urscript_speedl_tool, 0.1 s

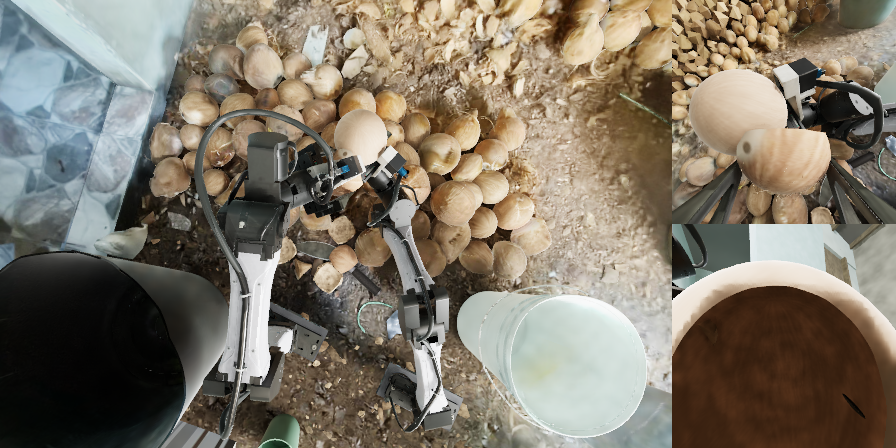R 29 627 248, -59 -54 60, 67 8 74, 91. L 10 592 157, 67 62 40, 36 20 -91, 82. Camera 1045, 0 100 10, 100 0 0

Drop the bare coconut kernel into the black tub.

speedl(in_tool([0.003, 0.008, -0.006, 0.00, 0.00, 0.00]), a=5) # right
rq_move(38) # right
speedl(in_tool([-0.005, -0.024, -0.033, -0.24, 0.00, 0.00]), a=5) # left
rq_move(72) # left
